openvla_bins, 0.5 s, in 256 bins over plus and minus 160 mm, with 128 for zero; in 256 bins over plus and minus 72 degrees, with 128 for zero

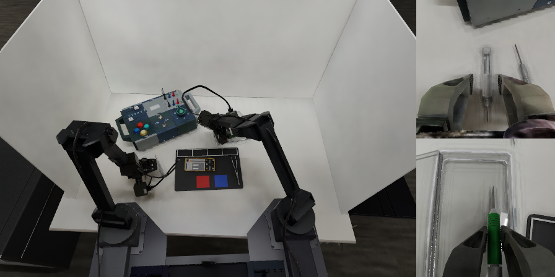R 103 -14 1115, 59 35 73, 19 82 -55, 13. L -289 120 1030, -9 5 99, 99 -14 9, 34. Camera 961, 0 -55 -84

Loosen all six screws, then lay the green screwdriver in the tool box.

127 129 130 128 128 128 0 128 128 128 128 128 128 129
